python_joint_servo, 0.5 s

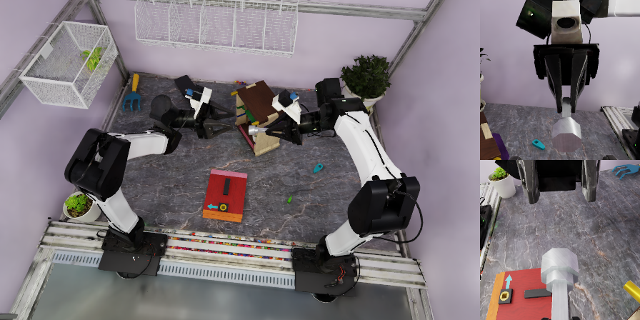R joints 12 92 85 -61 -62 -56, 305 -89 273, 1 90 -44, 99 -7 -14, 10. L joints -18 98 50 67 72 -23, 317 33 286, -2 -99 11, -99 3 10, 47. Camera -160 -30 888, 50 3 -87, 10 -100 2
right.servo_j([0.213, 1.606, 1.488, -1.065, -1.077, -0.980])
right.gripper.move(0.010)
left.servo_j([-0.313, 1.707, 0.871, 1.166, 1.259, -0.410])
left.gripper.move(0.047)

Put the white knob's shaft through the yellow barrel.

right.servo_j([0.210, 1.643, 1.565, -1.046, -1.170, -0.972])
right.gripper.move(0.000)
